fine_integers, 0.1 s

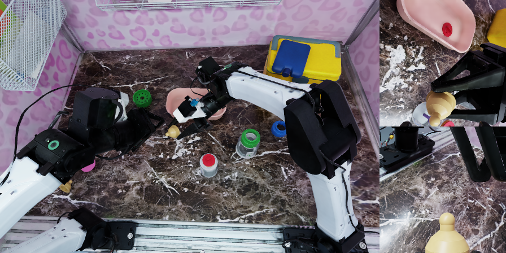R 271 84 143, -49 79 -36, 79 58 19, 36. L 253 135 202, 53 -48 -70, 27 -69 68, 51. Camera -4 -8 699, 46 9 -88, 4 -100 -8
27134,8434,14291,-7959,-18698,-7958,3607,25304,13471,20180,23424,5942,5633,5101

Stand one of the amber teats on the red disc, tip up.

28830,8737,15184,-7668,-18119,-8648,3008,25300,13387,20354,23408,5915,5634,5230
